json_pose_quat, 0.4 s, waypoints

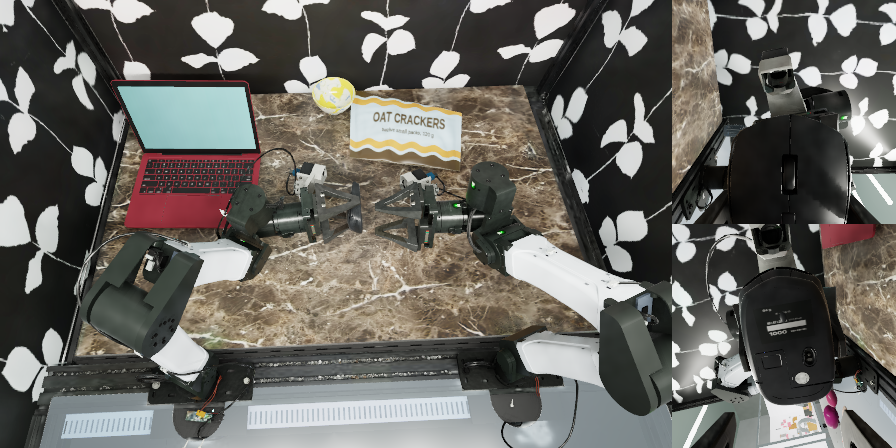R 235 -51 220, 4 100 -9, -23 -8 -97, 65. L 262 0 208, 7 -100 7, 3 7 100, 61. Camera -97 47 858, 46 -2 -89, -4 -100 0
{"right": {"position": [0.235, -0.051, 0.220], "rotation": [0.672, -0.732, 0.099, 0.062], "gripper": 0.065}, "left": {"position": [0.262, 0.000, 0.208], "rotation": [0.731, 0.682, 0.038, 0.013], "gripper": 0.061}}

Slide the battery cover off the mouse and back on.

{"right": {"position": [0.234, -0.051, 0.220], "rotation": [0.671, -0.732, 0.100, 0.063], "gripper": 0.064}, "left": {"position": [0.263, 0.000, 0.213], "rotation": [0.733, 0.679, 0.034, 0.015], "gripper": 0.051}}
